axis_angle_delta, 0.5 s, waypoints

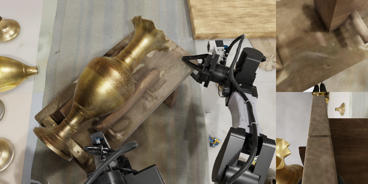R 477 -176 245, 43 90 -6, 1 -7 -100, 31. L 171 55 237, 60 18 -78, 35 -93 5, 0. Camera 4 -3 970, 45 -3 -89, -1 -100 3

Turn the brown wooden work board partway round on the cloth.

right position: -9.4 -2.4 1.2; rotation: 0.28 0.12 -0.95 4.8; gripper: 0.0
left position: 4.7 9.2 1.3; rotation: 0.69 -0.19 0.70 12.2
